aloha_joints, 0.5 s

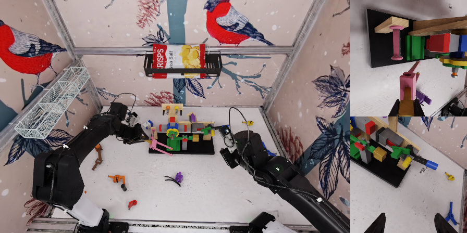R joints 33 52 54 -42 19 -12, 264 -200 236, 78 12 -62, 41 -84 35, 58. L joints -7 92 74 -48 32 -20, 352 164 160, 26 -57 -77, 1 -80 60, 16. Camera -120 -6 802, 70 4 -72, 3 -100 -2
[-0.130, 1.603, 1.294, -0.838, 0.564, -0.358, 0.17, 0.584, 0.909, 0.941, -0.738, 0.338, -0.206, 0.63]

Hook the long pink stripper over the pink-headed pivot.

[-0.128, 1.602, 1.315, -0.864, 0.569, -0.348, 0.00, 0.129, 0.939, 1.031, -1.013, 0.084, 0.088, 0.64]
